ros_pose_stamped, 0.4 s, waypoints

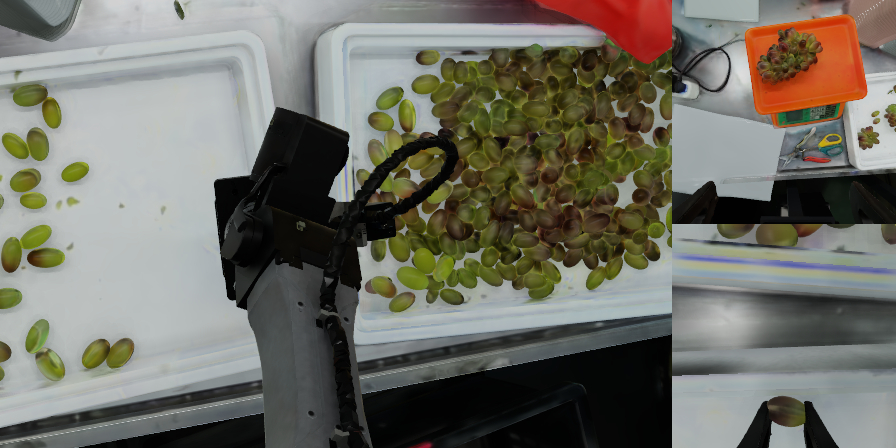R 336 -390 48, 2 -27 -96, -100 -8 0, 25. L 275 254 385, 47 -1 -88, 0 -100 2, 93. Camera 377 -51 1054, -4 -38 -92, -4 -92 39
right_pose: {position: {x: 0.3358, y: -0.3902, z: 0.0477}, orientation: {x: 0.727, y: -0.672, z: 0.102, w: 0.095}}
right_gripper: {position: 0.0251}
left_pose: {position: {x: 0.2753, y: 0.2537, z: 0.3852}, orientation: {x: 0.970, y: 0.003, z: 0.242, w: 0.008}}
left_gripper: {position: 0.0932}

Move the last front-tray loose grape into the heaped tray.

right_pose: {position: {x: 0.3345, y: -0.3887, z: 0.0698}, orientation: {x: 0.729, y: -0.672, z: 0.097, w: 0.091}}
right_gripper: {position: 0.0242}
left_pose: {position: {x: 0.2752, y: 0.2535, z: 0.3852}, orientation: {x: 0.970, y: 0.003, z: 0.242, w: 0.008}}
